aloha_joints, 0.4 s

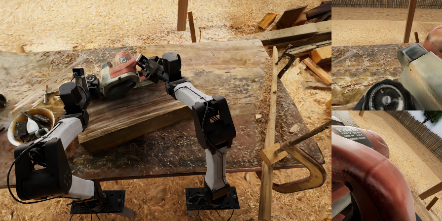R joints 20 114 84 15 -21 -37, 536 30 229, 72 65 -24, 66 -55 51, 57. L joints 9 85 45 27 11 2, 457 269 216, 97 -4 -22, -4 -100 -1, 50. Camera -101 -49 826, 54 -1 -84, -3 -100 -1
[0.155, 1.489, 0.786, 0.475, 0.192, 0.042, 0.53, 0.350, 1.990, 1.459, 0.265, -0.372, -0.652, 0.60]

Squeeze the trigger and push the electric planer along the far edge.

[0.239, 1.487, 0.781, 0.456, 0.146, 0.065, 0.41, 0.430, 2.028, 1.469, 0.265, -0.338, -0.640, 0.56]
